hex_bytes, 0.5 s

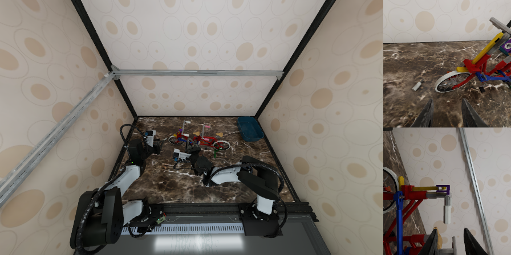R -12 576 381, -33 -10 94, 24 -97 -2, 34. L -190 624 414, 44 33 84, 90 -22 -38, 35. Camera 793, 1 76 65, 100 -1 0

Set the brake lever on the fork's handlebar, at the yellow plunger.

800800800800800800A0374967B7F79AF6CD3F9A12
